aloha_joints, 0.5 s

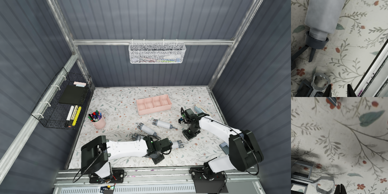R joints 21 84 50 -56 0 -8, 213 -226 54, -1 0 -100, 48 -88 -1, 2. L joints -73 92 57 -41 -3 -12, 98 -3 67, 12 -23 -97, -88 -47 0, 20. Camera -127 74 900, 64 -1 -77, -2 -100 0
[-1.277, 1.599, 0.997, -0.724, -0.052, -0.204, 0.22, 0.363, 1.470, 0.866, -0.976, -0.001, -0.147, 0.02]

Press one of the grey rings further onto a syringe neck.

[-1.175, 1.672, 1.088, -0.797, 0.012, 0.171, 0.23, 0.325, 1.398, 0.805, -0.991, -0.008, 0.061, 0.02]
